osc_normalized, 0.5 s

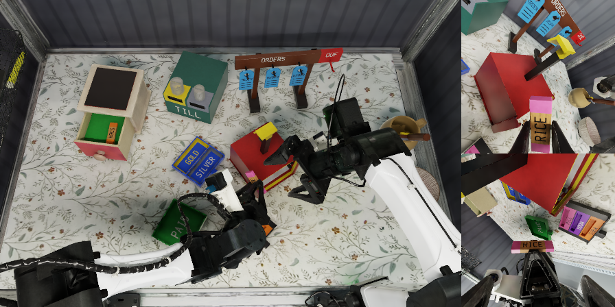R 257 -119 204, 1 68 -73, -58 -59 -56, 87. L 251 -63 159, 88 -36 -31, -5 -72 70, 19. Camera 1 2 928, 40 -1 -92, -1 -100 1

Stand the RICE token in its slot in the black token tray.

[0.000, 0.001, 0.001, 0.000, 0.001, 0.001, -0.89, -0.036, -0.071, -0.028, -0.014, -0.019, -0.007, 0.85]
